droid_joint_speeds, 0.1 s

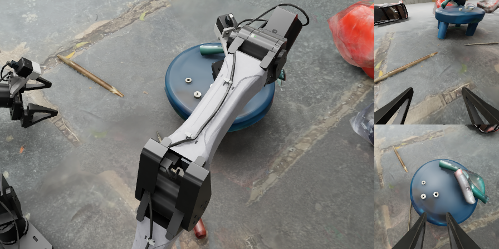R joints 9 130 139 -74 -30 -47, 495 -6 215, 28 56 -78, 89 -46 -1, 38. L joints 63 105 55 -42 63 93, 259 355 68, 78 -43 -46, -48 -88 -1, 92. Camera 13 -320 856, 43 38 -82, 66 -75 0

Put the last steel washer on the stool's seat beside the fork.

[0.00, 0.01, 0.03, -0.02, 0.00, 0.00, 0.59, 0.00, 0.00, 0.00, 0.00, 0.00, 0.00, 0.00]
